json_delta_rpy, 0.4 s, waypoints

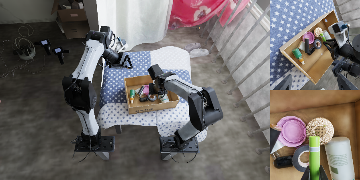R 294 -111 76, 31 0 -95, 4 -100 1, 14. L 340 70 251, 7 -60 -80, -40 -75 53, 72. Camera -198 34 901, 52 -2 -85, 1 -100 2

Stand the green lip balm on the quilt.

{"right": {"position": {"x": 13.0, "y": 48.4, "z": 101.0}, "rotation": {"roll": 10.4, "pitch": -22.7, "yaw": 20.9}, "grip": 0.00}, "left": {"position": {"x": 22.7, "y": -72.8, "z": -12.7}, "rotation": {"roll": -26.2, "pitch": 10.8, "yaw": -12.9}, "grip": 0.68}}
